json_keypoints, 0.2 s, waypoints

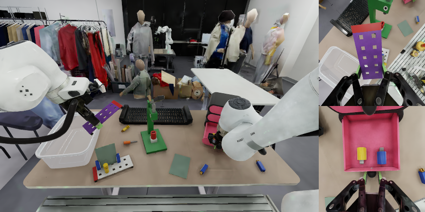R 415 -328 33, 30 -15 -94, -42 -91 0, 37. L 368 256 224, 30 -30 -91, -71 -71 0, 71. Camera -118 11 589, 86 -3 -50, -2 -100 2
{"right": {"points": [378.0, -310.9, 146.0, 426.4, -302.6, 32.9, 402.6, -354.2, 33.2]}, "left": {"points": [332.1, 292.3, 332.5, 335.8, 224.3, 223.8, 399.9, 288.3, 223.7]}}

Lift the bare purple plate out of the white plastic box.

{"right": {"points": [379.8, -309.2, 147.0, 430.8, -294.7, 33.9, 402.1, -358.0, 34.2]}, "left": {"points": [332.2, 292.0, 332.5, 350.0, 238.2, 223.8, 385.8, 273.8, 223.8]}}
